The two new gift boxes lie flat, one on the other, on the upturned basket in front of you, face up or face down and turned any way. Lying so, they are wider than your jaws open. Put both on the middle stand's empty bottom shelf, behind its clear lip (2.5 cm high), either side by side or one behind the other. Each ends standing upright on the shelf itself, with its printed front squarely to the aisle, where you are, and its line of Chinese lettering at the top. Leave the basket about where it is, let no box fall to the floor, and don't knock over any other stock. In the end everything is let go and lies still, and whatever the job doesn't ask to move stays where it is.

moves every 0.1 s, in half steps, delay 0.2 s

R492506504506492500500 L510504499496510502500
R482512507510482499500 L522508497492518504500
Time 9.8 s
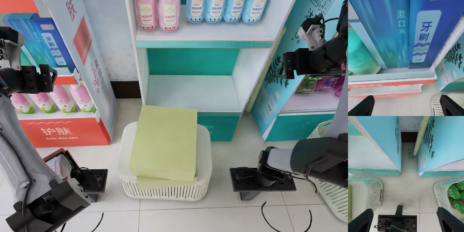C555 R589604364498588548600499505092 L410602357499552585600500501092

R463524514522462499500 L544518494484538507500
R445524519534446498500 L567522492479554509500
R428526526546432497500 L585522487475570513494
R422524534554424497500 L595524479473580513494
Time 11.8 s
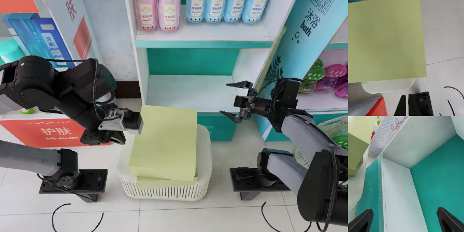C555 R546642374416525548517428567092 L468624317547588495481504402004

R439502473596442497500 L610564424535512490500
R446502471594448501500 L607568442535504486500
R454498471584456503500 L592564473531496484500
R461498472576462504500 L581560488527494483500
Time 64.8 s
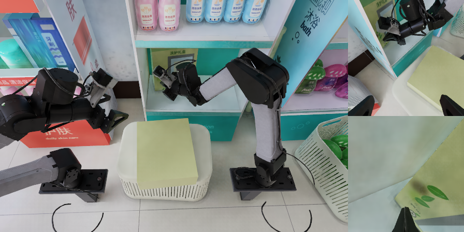C555 R491666416438546564551462577000 L460626347561557556568499426092

R517538561493508490500
R517536551493508490500
R522536545495510490500
R522536537495510490500
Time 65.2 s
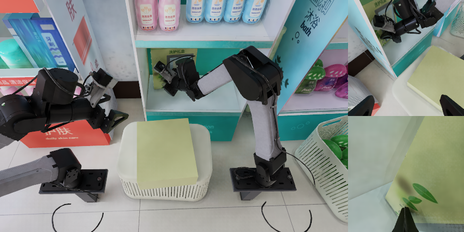C555 R491668424440548564553464577000 L460626347561557556568499426092

R522536537497510490500
R524536533497510490500
R525536527497510490500
R525536515496510492500
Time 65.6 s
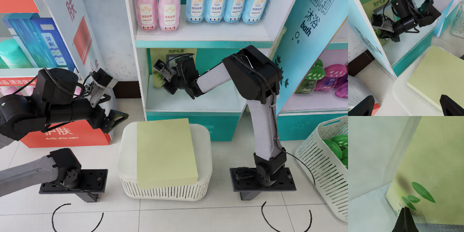C555 R491668425440548564553464577000 L460626347561557556568499426092

R524536507496510492500
R524536501497510490500
R524536495497510490500
R522530493496508492500
R520520493498508494500
R514510493500508496500
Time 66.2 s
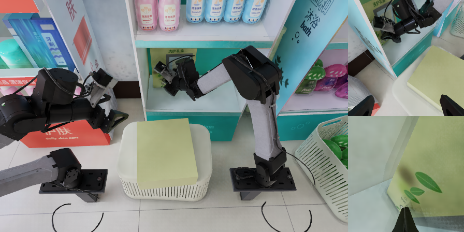C555 R493671423442551563553464577000 L460626347561557556568499426092

R510502493502508496500
R506494498504508498500
R506486506506508500500
R507484510506508500500
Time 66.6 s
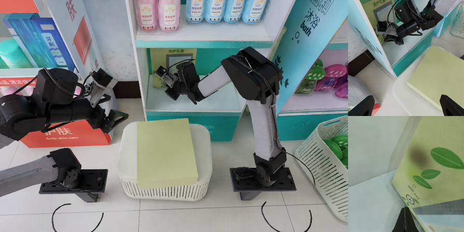C555 R494674421443554562552465578000 L460626347561557556568499426092

R509486513506508500500
R509488511504508500500
R509490511504508500500
R507492510502506500500
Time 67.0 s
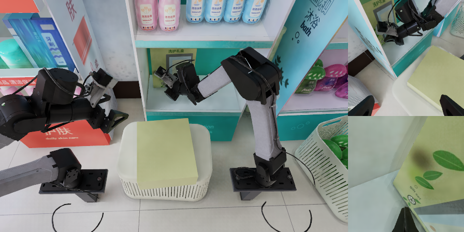C555 R494674421443553563553464577000 L460626347561557556568499426092

R506494506
R504498504
R502498504
hold
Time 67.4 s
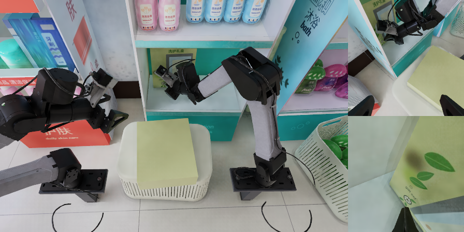C555 R494673422445552565554463575000 L460626347561557556568499426092

hold
R499500486490496501500 L511508485497506510500
R498500468480494505500 L522516471495512520500
R496500434457488510500 L539530440494522538500
R495508404439482513500 L544544422493524552500
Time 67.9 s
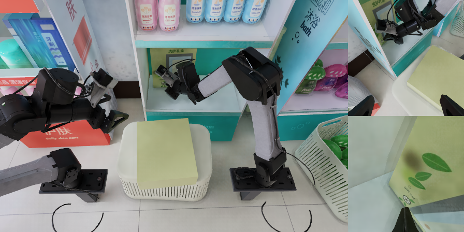C555 R495672421445552565555464575000 L461626346561558554566500425092

R497518378419478516500 L541558402503522560500
R498528360405478515500 L530562399515518563500
R502534352393480512500 L520566389535516560500
R508532352387482510500 L516562389549514553500
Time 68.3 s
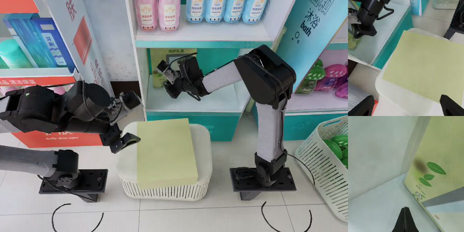C555 R493666410436560547553490584000 L474632327555576535539514409092

R506522360387484508500 L514562395566512544500
R501506370387486508500 L513560405578510532500
R497496378390486506500 L510562424587510523500
R499498382388486504500 L509560440591514513500
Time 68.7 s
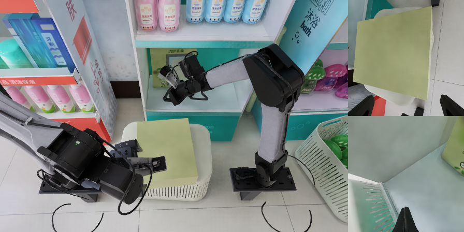C555 R494669392431572512548532582000 L480646302538580546512545411092

R502510386388486502500 L510566459596516509500
R506524386386486498500 L512570465598522507500
R510526392396488496500 L513582485592518507500
R507516404406490497500 L510590503584516507500
